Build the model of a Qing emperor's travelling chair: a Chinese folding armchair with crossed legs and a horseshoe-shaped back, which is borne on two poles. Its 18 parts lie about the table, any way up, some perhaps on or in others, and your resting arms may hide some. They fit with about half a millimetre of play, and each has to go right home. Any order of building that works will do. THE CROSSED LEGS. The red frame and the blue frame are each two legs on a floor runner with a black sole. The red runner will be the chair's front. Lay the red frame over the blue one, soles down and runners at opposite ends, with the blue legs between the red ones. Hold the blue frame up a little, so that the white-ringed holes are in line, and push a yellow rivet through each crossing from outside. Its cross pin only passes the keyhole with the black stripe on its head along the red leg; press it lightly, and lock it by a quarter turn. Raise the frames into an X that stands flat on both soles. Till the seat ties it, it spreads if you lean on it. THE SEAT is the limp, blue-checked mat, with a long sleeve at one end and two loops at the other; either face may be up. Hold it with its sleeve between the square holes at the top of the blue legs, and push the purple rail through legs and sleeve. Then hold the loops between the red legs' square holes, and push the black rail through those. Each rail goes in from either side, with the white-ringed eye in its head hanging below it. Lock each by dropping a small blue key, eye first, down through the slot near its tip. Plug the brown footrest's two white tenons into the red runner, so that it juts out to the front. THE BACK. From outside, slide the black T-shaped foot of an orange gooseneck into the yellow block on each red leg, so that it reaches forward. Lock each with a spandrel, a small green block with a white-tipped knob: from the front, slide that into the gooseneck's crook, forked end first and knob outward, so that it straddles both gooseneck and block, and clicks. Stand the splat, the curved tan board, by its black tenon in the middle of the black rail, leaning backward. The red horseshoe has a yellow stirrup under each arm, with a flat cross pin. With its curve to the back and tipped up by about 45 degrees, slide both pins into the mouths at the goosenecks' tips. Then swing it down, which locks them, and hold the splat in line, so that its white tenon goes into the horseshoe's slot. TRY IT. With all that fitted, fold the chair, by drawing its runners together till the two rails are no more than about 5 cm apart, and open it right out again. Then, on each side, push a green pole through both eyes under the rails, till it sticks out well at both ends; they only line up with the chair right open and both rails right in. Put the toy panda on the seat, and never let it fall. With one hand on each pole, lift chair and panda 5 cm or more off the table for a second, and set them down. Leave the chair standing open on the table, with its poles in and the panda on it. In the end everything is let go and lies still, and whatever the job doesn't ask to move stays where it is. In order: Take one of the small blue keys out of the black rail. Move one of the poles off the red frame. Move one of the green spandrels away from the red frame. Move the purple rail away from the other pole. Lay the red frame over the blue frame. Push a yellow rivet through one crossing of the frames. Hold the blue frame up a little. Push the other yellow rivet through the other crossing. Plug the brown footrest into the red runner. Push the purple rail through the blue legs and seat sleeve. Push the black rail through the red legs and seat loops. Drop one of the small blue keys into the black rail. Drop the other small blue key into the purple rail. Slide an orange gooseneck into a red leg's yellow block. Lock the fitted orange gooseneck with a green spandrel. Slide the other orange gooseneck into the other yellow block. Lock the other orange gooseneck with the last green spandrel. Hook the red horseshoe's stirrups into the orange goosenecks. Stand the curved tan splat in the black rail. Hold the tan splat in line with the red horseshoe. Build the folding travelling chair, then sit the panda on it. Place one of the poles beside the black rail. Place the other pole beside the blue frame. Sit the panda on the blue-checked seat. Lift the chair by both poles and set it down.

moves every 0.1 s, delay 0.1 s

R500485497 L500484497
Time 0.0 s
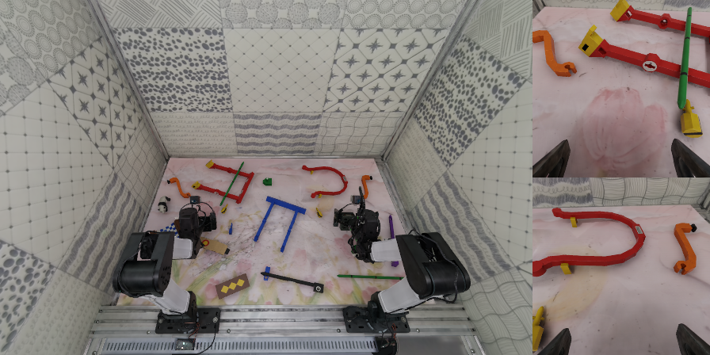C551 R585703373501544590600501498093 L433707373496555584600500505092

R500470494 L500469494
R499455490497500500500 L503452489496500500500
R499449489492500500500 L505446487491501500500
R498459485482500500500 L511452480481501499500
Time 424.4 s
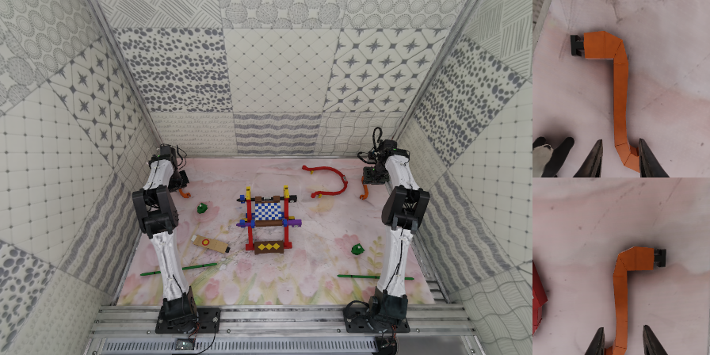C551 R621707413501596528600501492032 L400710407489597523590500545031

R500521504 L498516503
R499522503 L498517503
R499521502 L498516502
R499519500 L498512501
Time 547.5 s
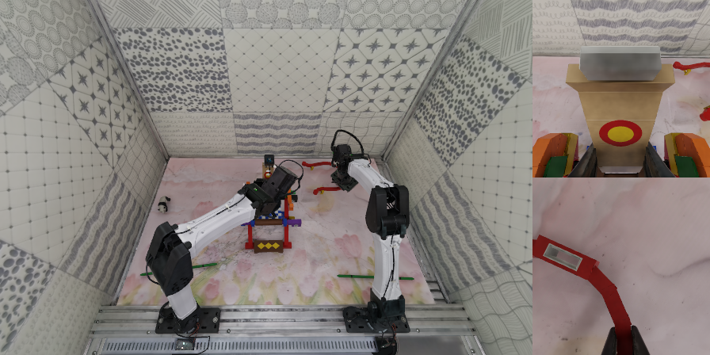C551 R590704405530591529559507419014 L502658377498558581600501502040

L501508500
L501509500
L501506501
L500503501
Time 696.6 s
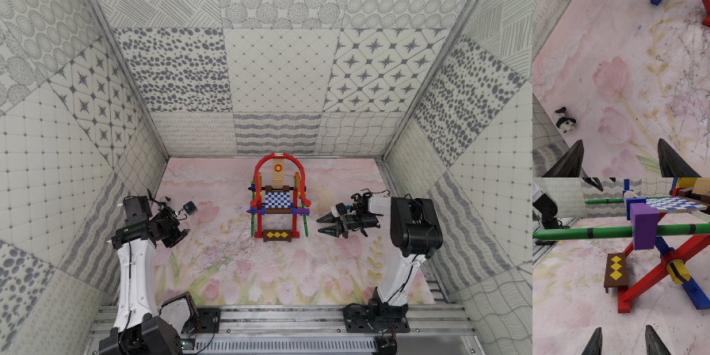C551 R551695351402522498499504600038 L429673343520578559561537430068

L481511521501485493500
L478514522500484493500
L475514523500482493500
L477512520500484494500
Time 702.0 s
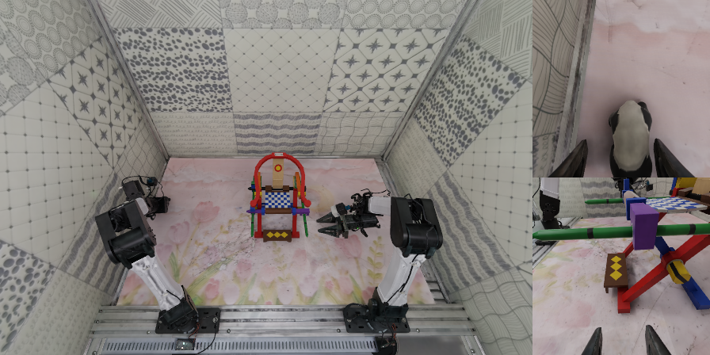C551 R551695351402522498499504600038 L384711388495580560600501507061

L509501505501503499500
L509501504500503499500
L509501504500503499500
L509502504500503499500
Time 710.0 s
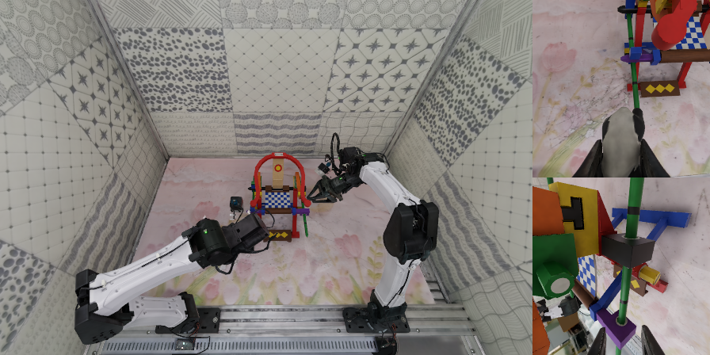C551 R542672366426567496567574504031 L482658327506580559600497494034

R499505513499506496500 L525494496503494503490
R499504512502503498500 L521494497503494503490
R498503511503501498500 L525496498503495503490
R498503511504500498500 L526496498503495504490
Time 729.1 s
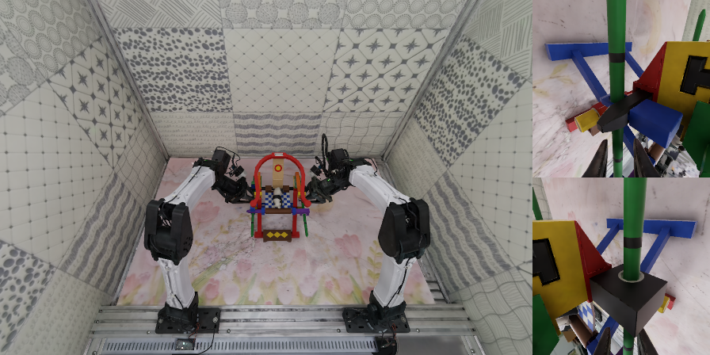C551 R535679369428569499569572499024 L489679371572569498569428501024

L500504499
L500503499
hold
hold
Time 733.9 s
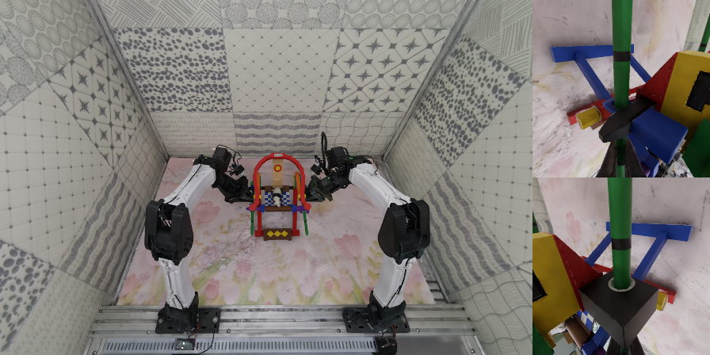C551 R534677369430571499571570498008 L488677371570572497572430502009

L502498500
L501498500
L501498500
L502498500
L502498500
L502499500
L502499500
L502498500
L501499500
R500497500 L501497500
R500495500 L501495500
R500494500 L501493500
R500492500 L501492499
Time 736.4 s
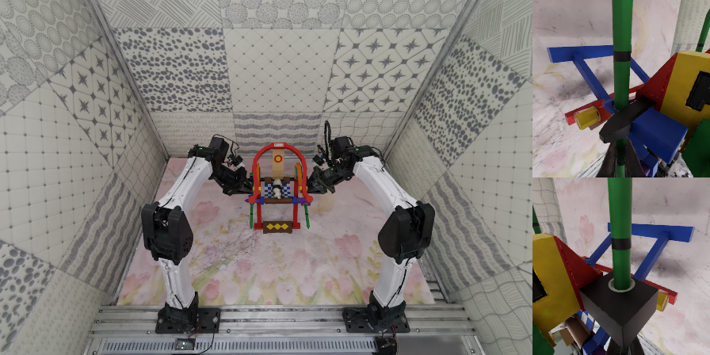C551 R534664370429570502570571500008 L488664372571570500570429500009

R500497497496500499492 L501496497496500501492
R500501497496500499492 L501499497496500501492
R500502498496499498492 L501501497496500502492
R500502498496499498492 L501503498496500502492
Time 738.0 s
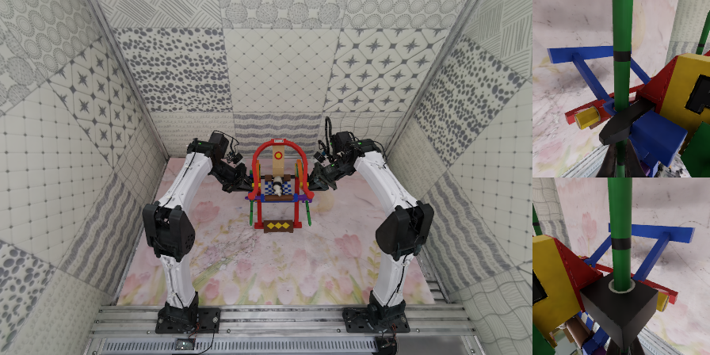C551 R534660369429571500571571498008 L488661371571570497570429503009

hold
hold
hold
hold
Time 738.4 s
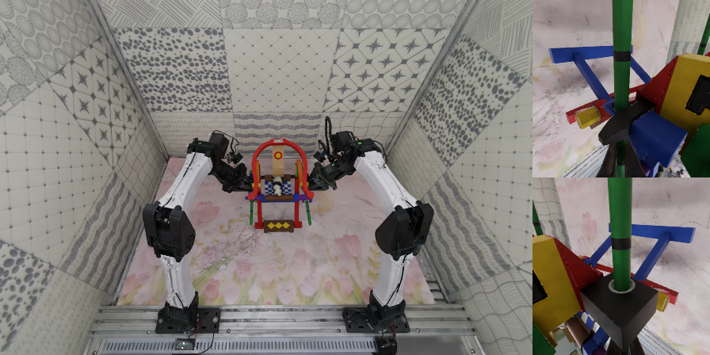C551 R534660369429571500571571498008 L488661371571570497570429503009

hold
hold
hold
hold
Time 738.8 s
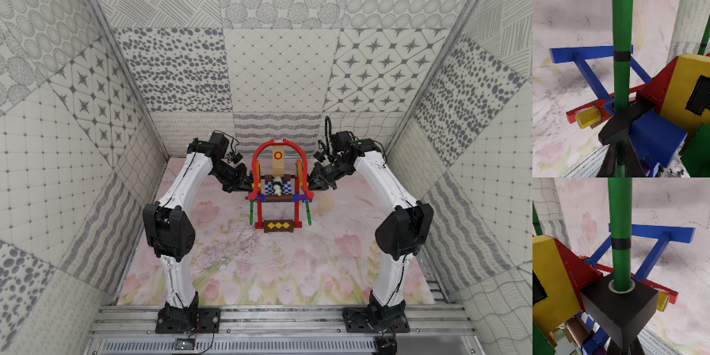C551 R534660369429571500571571498008 L488661371571571497571429502009

hold
hold
hold
hold
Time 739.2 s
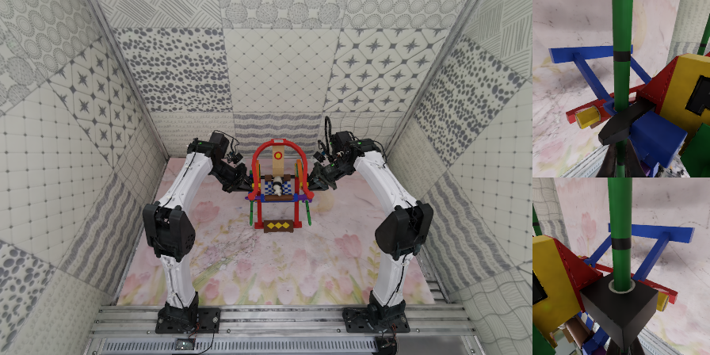C551 R534660369430571500571570498008 L488661371571571497571429502009

hold
hold
hold
hold
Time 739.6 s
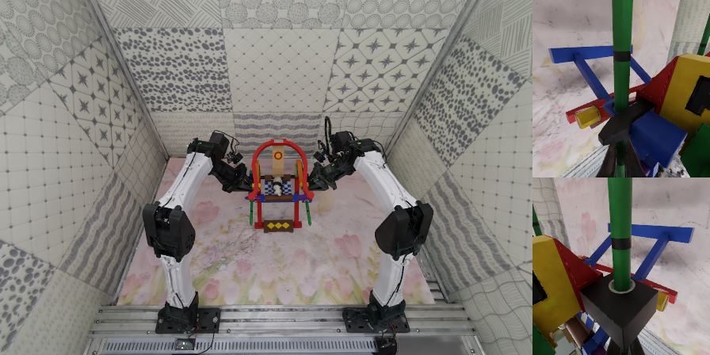C551 R534660369430571500571570498008 L488661371571571497571429502009

R500503500 L500502500
R500505500 L500504500
R500509500 L500508500
R500513500 L500511500
R500516499 L500515499
R500516499 L500515499
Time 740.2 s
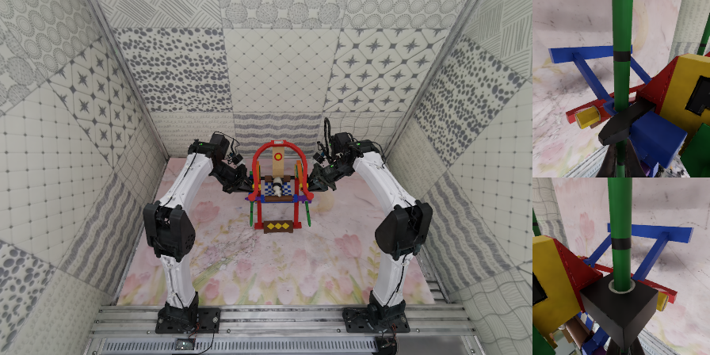C551 R534662370430571499571570498008 L488663371570571497571430503009

R500514499 L500514499
R500512499 L500512499
R500511499 L500511499503500499492
R500510498503501502492 L500509499504500499492
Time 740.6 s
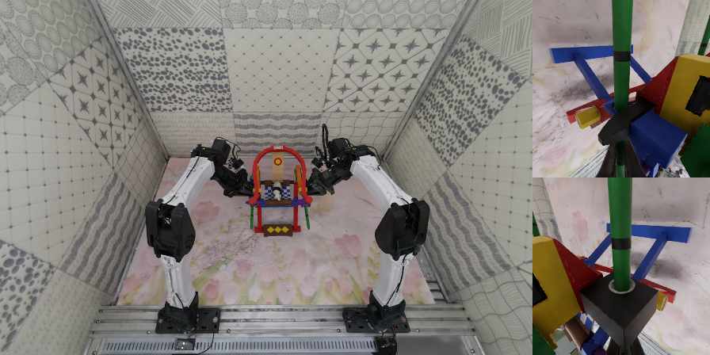C551 R534669370430572498572569497008 L488669371570571495572430504009

R500508498503501502492 L500508499504500499492
R500506498503501502492 L501507499504500499492
R500502498503501502492 L500506499504500499492
R501500497503501502492 L500505499503500498492
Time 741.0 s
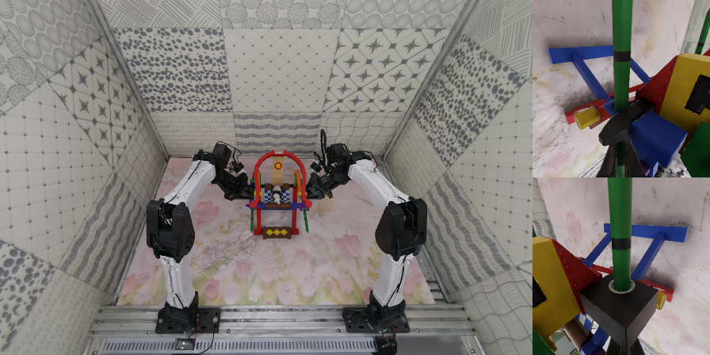C551 R534675370430572498572569497008 L488674371570572496572431504009

R501498497503501502492 L500503498503500498492
R501497496503501502492 L501501498503501498492
R501499497 L501502498502501498492
R501500497 L500503498
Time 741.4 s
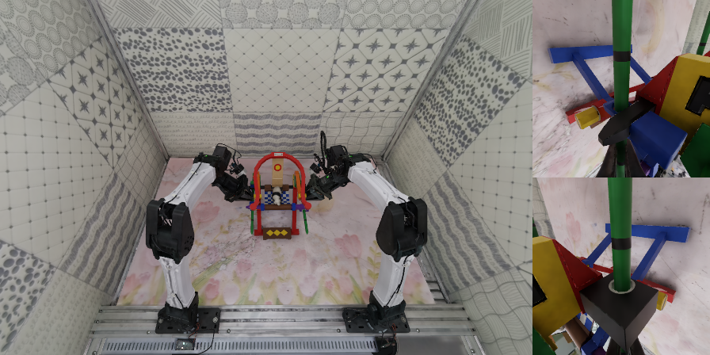C551 R534676370430572499572570498008 L488676371570572497572431503009

R501502497 L500505498
R502503497 L500506498
R502505497 L500507498
R502507497 L500509499
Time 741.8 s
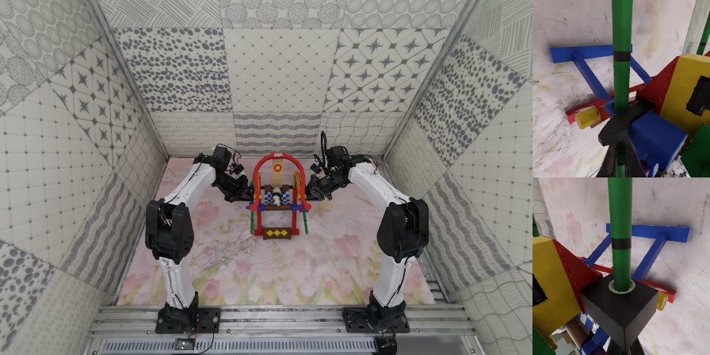C551 R534676370430571499571570498008 L488676371570572497572430503009

R502508498 L500510499
R502509498 L500511499
R502510499 L500512500
R502510499 L500512500
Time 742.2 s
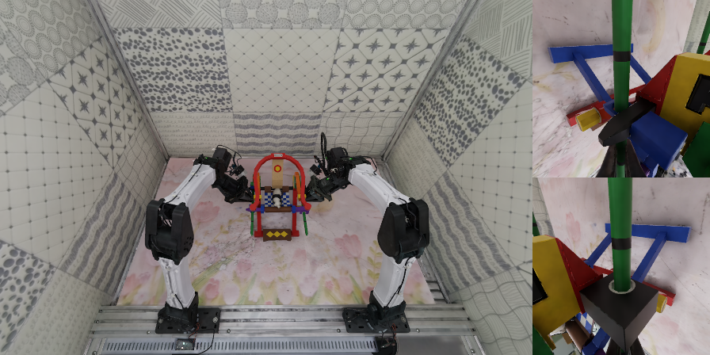C551 R534678369430571500571570498008 L488678371570571497572430502009

R502508499 L500510500
R502506499 L500508500
R502505499 L500507500
R502505499 L500507500
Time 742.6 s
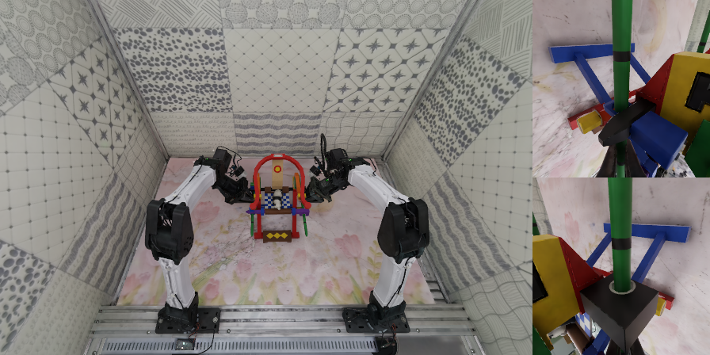C551 R534679369429571499571570498008 L488679371570571497572430503009

R502504500 L500506501
R502502500 L500504501
R502501500 L500504501
R502502500 L500503501
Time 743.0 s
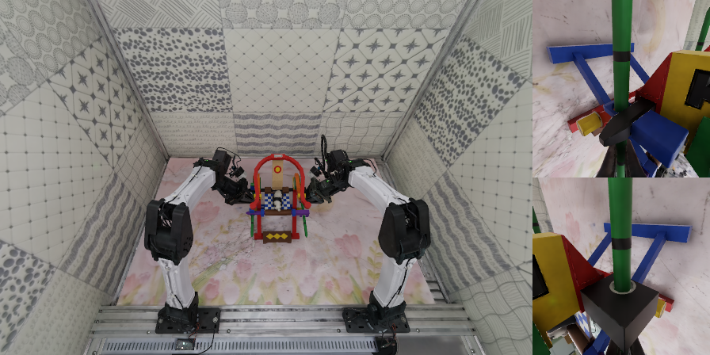C551 R534680369429570500570571499008 L488679371571570497570429502009

R502502500 L499503501
R502501500 L499503501
R502501500 L499503501
R502501500 L499503500
R502501500 L499503500
R502501500 L499503500
R502501500 L499503500
R502501500 L499503500
R502501500 L499503500
R501501500 L499502500
L500501500
R500501500499500499517 L500501500500499501517
R500501500499500499517 L500501500500499501517
R500501500499500499514 L499501500500499501514
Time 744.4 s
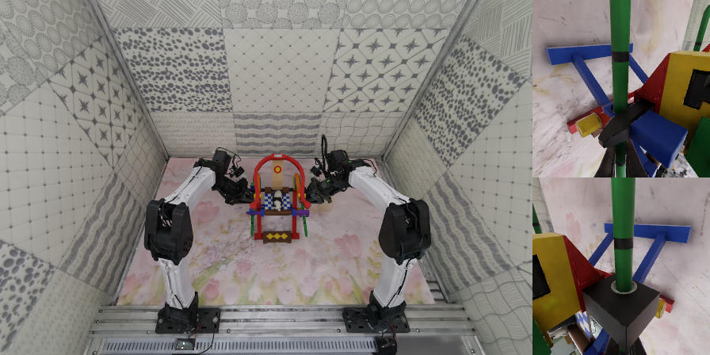C551 R534679369428570501570572499017 L489679371572569498569428500017

R502502498 L493503498497498504500
R502502497497500497500 L492503497497498504500
R503503497497500497500 L493503497497498504500
R508498497497500498500 L487497498497498504500
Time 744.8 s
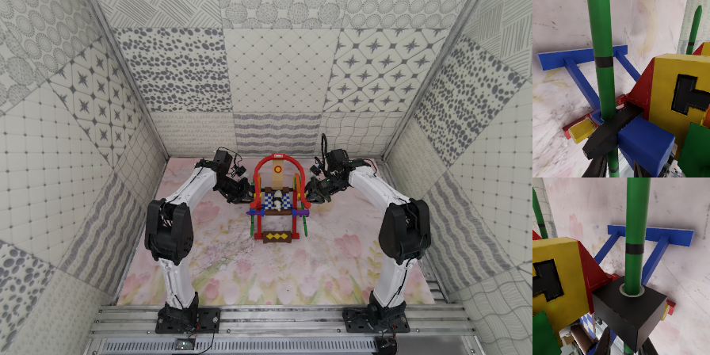C551 R534679370428569501569572500024 L490679371573568498568427498024

R515495497497500498500 L481491498498498504500
R521489499 L475485499498498504500
R525486499 L470482501500499503500
R531486499 L465481500500499503500
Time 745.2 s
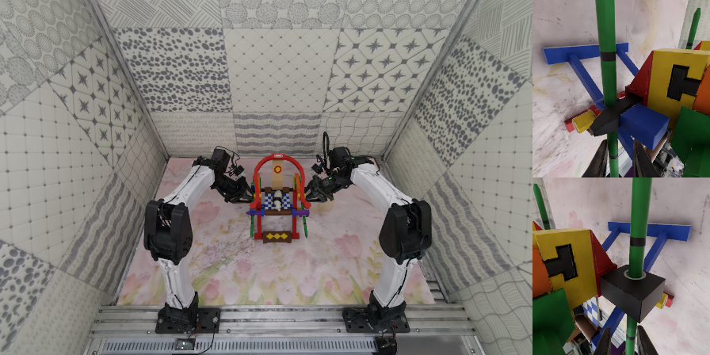C551 R536675369428570500570572500024 L487676371573568498569427500024

R531489496 L465484497
R529491495497500499500 L468488494498501503500
R519496494497499500500 L477493493498501502500
R515498494496499500500 L481495493498502502500
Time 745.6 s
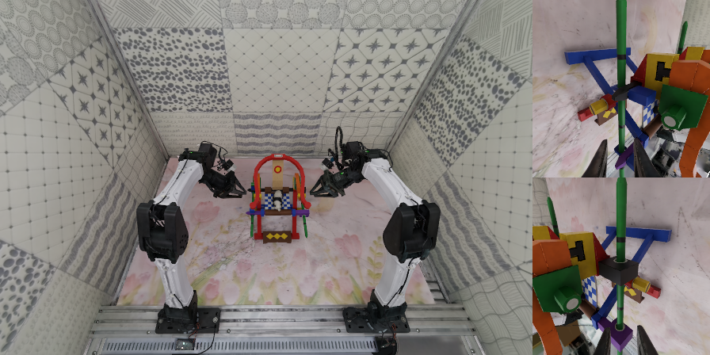C551 R545670371429570503570571501024 L478671373572569500569428500024

R514498495496499500500 L483497494497501502500
R515497497497500500500 L483495497
R515500498497500501500 L483497498
R513503497496500501500 L485499497497501501500
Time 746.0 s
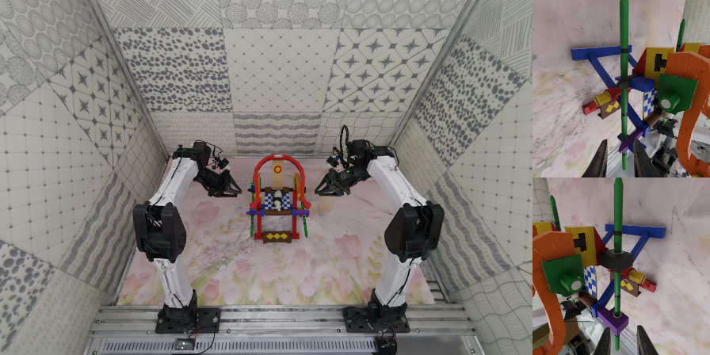C551 R548667370429571502571571502024 L475669372572570500570428499024

R511502498496500501500 L485501497497501501500
R511501499496500501500 L486502498497500501500
R511501499496500501500 L486503499496500501500
R509503498496500501500 L489504499496500501500
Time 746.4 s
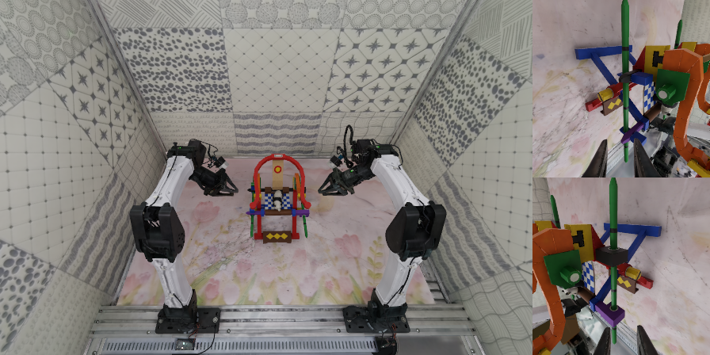C551 R551666370429571502571571502024 L472666371572570500570428498024

R506505498496501501500 L492504499496500501500
R503506498496501501500 L494506498496500501500
R503506499496501501500 L494506499496500501500
R503506499496501501500 L494506499496500501500
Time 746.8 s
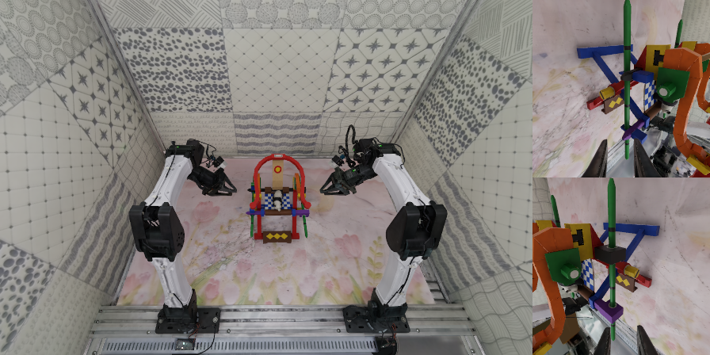C551 R553666370429571502571571502024 L470666371572570500570428498024

R503506499496501501500 L494506500497500501500
R503506499496501500500 L495506500
R502505499 L497504499
R501503499 L498501499
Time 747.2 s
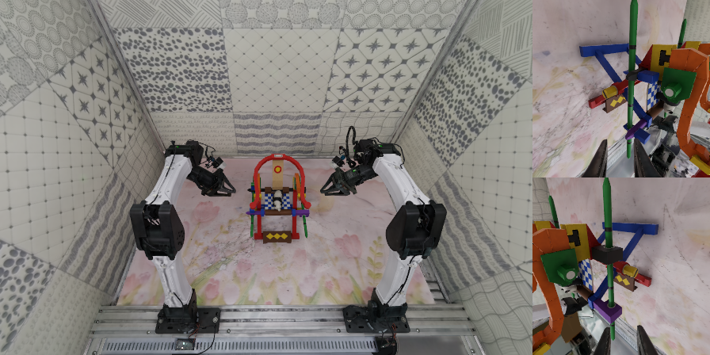C551 R553666370429570501570571500024 L469667371572570498570428500024

hold
hold
hold
hold
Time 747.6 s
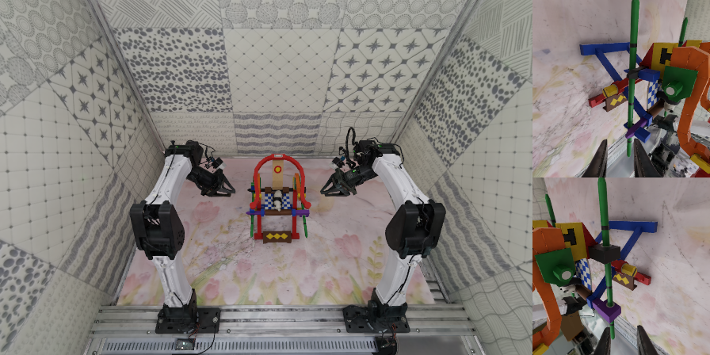C551 R553667369429570500570571499024 L469667371571570498570429500024

hold
hold
hold
hold
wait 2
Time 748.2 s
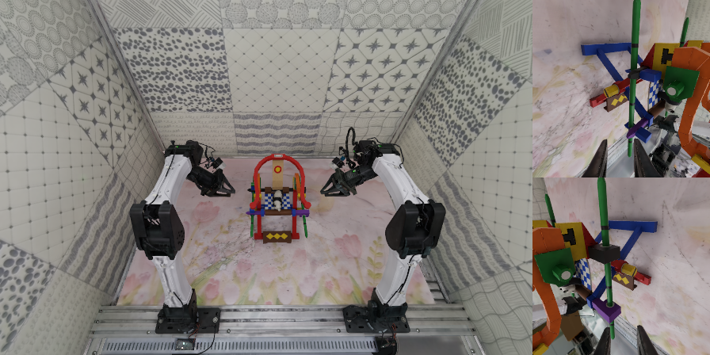C551 R553667369429570500570571499024 L469667371571570498570429500024

hold
hold
hold
hold
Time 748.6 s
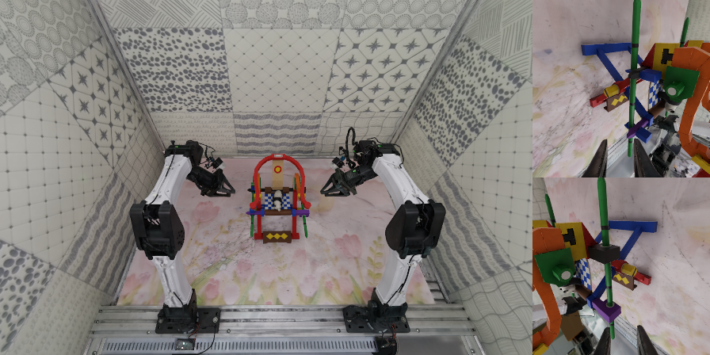C551 R553667369429570500570571499024 L469667371571570498570429500024

hold
hold
hold
hold
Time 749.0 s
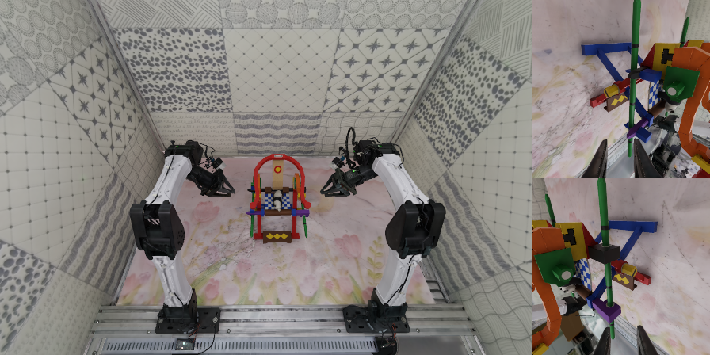C551 R553667369429570500570571499024 L469667371571570498570429500024

done
